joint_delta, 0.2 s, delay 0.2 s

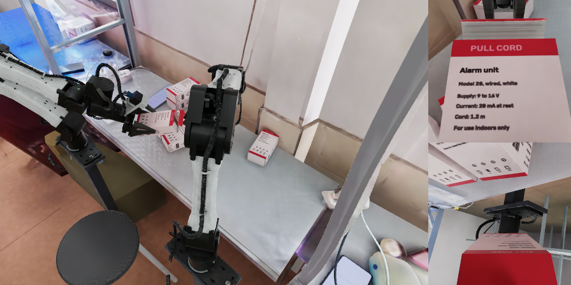R joints 30 112 93 -72 -51 76, 254 -14 163, -39 67 -62, -77 -62 -18, 18. L joints -56 45 16 5 -8 8, 187 77 143, 63 -67 -40, -77 -61 -19, 65. Camera -179 -510 750, 51 45 -73, 66 -75 0

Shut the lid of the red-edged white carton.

R541474491539537576501 L500500500500500500497
